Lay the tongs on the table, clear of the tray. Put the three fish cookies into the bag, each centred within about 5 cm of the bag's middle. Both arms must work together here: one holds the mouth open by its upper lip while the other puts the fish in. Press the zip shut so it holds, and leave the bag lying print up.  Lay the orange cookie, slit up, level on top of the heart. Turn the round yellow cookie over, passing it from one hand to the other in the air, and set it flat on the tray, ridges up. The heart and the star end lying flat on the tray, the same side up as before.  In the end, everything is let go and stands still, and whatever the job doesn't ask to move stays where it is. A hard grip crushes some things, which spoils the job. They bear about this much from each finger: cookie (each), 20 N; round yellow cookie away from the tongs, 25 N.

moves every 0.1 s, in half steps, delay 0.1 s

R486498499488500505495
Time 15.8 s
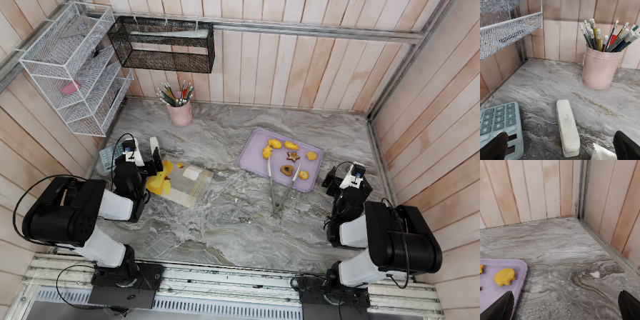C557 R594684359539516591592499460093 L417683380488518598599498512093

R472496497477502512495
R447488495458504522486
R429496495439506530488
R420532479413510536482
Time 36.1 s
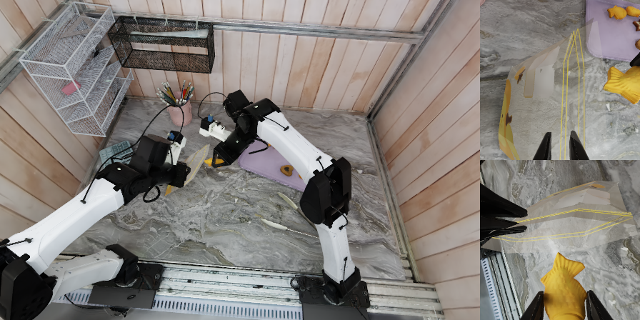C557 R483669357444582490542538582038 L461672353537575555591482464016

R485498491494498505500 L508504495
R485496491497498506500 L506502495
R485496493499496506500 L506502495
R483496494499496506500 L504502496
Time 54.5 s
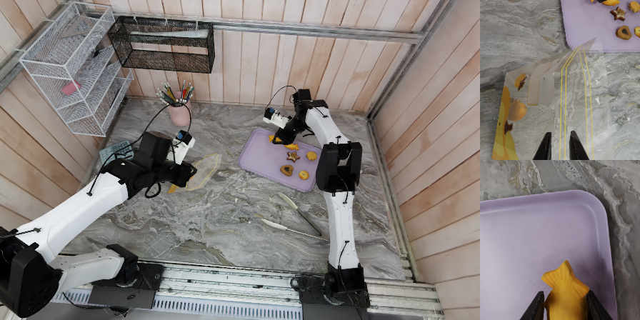C557 R538703409456588520548504588038 L466673353547574547583480449016

R502476504
R502476504506502499500
R503478506506502499500
R503478506506502499500
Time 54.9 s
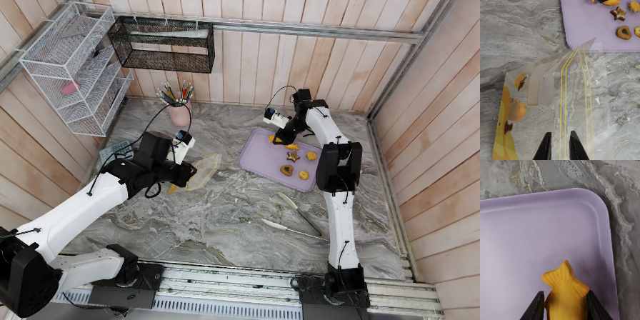C557 R539702408457588520548504588038 L466673353547574547583480449016

R500482502
R500488502
hold
R500506500
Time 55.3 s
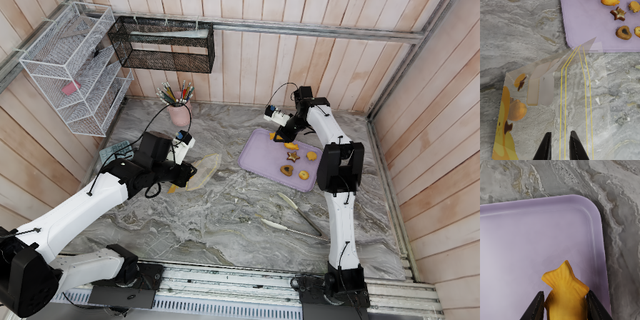C557 R539699409457587522548502588038 L466673353547574547583480449016

R500510498
R500508498
R500506500
hold
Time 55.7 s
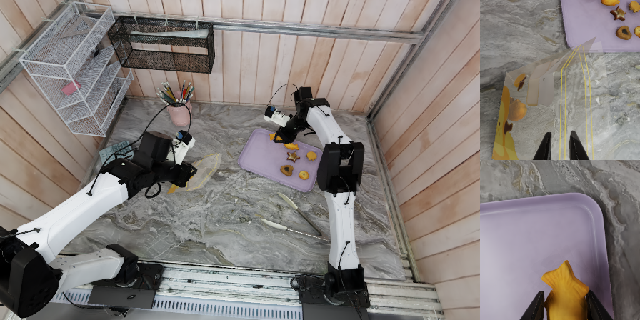C557 R539700408457588522548502588038 L466673353547574547583480449016

hold
R487490485496500504500 L500498500496500502490
R473480466493500507500 L500498500490500505490
R448460435487500511500 L500496500490500505490
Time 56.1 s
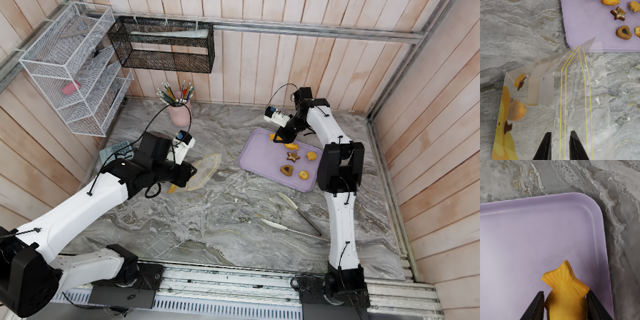C557 R539701407457588520549504587038 L466673353547575546583480449016

R420438415484500518500 L498494500494500505490
R396420397480500524500 L498494498
R387416390475502528500 L498494498
R391424382471504529500 L498494498
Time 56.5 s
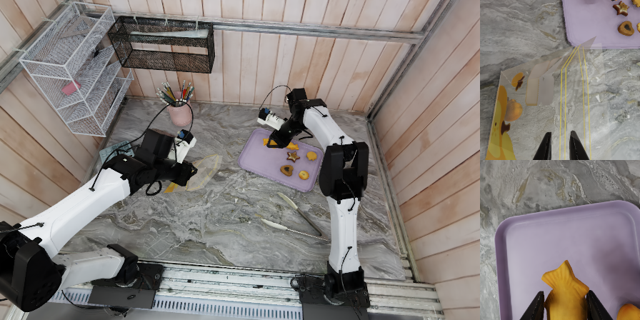C557 R527690393451586514549514586038 L466673353546577544584480449016

R396432379468504527500 L498492500
R398434375468504525500 L500494500
R396432375468504525500 L500494502
R396430377468506525500 L502494502
